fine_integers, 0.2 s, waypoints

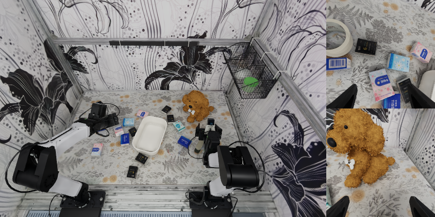R 361 -335 116, 96 -14 -24, -12 -99 7, 91. L 383 228 130, 64 -5 -77, 22 -95 24, 77. Camera -142 -84 888, 63 1 -77, 1 -100 0
36138,-33485,11616,23698,-798,18503,9080,38278,22808,13049,27799,4368,9976,7668

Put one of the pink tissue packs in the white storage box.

36139,-33485,11617,23698,-798,18503,9080,37411,22416,11735,29561,6095,6814,7584
